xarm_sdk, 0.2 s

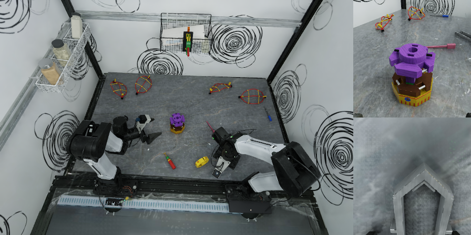R 151 -213 15, 6 -8 -100, 55 83 -3, 63. L 282 143 109, 49 -85 -19, -87 -50 0, 89. Camera -197 24 930, 55 1 -84, 4 -100 1
right.set_servo_cartesian([151.2, -213.0, 14.9, -178.2, 5.0, 146.5])
right.set_gripper_position(596)
left.set_servo_cartesian([282.0, 142.9, 109.3, -179.5, -78.9, -60.4])
left.set_gripper_position(843)

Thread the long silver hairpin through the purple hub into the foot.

right.set_servo_cartesian([153.7, -207.2, 13.7, -179.7, 4.1, 146.3])
right.set_gripper_position(602)
left.set_servo_cartesian([281.9, 142.8, 109.5, -179.5, -78.9, -60.4])
left.set_gripper_position(850)
